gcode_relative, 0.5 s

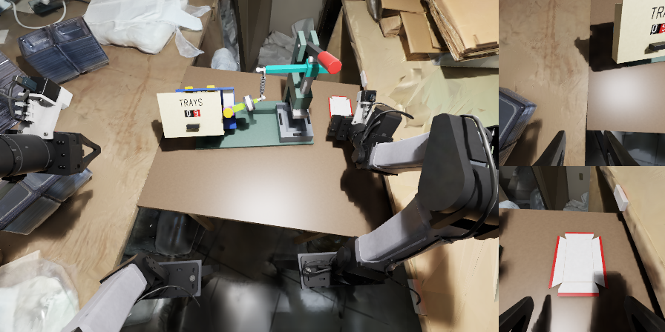R 431 -339 41, 86 -12 -50, -14 -99 1, 91. L 249 316 230, 54 -9 -84, -15 -99 1, 38. Camera 32 10 599, 41 -4 -91, -6 -100 1

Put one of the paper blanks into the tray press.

T1 G91 G1 X0.3 Y-0.6 Z0.7 A-0.1 B-0.2 C-0.2 S91.7
T2 G91 G1 X1.1 Y0.7 Z1.1 A0.1 B-0.3 C-0.1 S37.5
